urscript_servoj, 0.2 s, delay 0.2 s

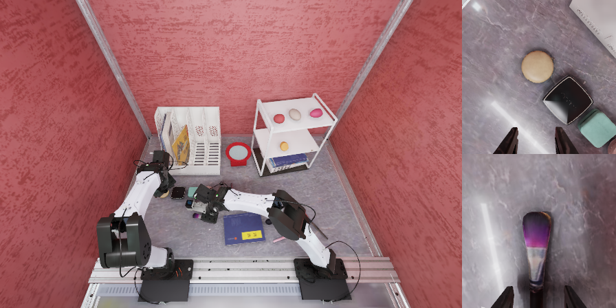R joints 64 131 102 -41 -6 -16, 214 165 23, 5 34 -94, 99 -16 -1, 42. L joints 3 83 63 -55 -13 -41, 300 360 127, 24 24 -94, 72 -69 1, 32. Camera -110 58 884, 63 -1 -78, -1 -100 0
servoj([1.1183, 2.2888, 1.7744, -0.7136, -0.1119, -0.2757]) # right
rq_move(137) # right
servoj([0.0532, 1.4562, 1.1053, -0.9550, -0.2319, -0.7214]) # left
rq_move(165) # left

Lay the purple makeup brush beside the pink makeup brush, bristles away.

servoj([1.1223, 2.2907, 1.7355, -0.6631, -0.1039, -0.2650]) # right
rq_move(166) # left
